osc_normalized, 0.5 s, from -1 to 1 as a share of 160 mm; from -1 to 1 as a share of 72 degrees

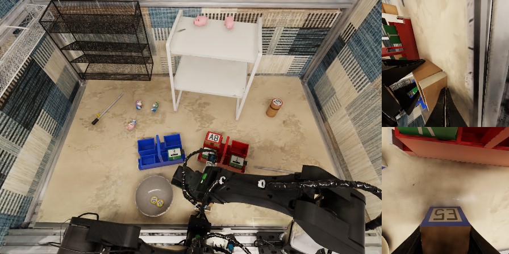R 171 -49 25, 25 -6 -97, -22 -98 0, 57. L 86 -28 15, 76 -16 -63, -61 16 -77, 0. Camera -2 0 744, 52 1 -86, 0 -100 -1

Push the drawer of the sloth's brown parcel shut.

[0.000, 0.000, 0.000, 0.000, 0.000, 0.000, -0.02, 0.088, -0.005, 0.000, 0.003, 0.000, 0.006, 1.00]
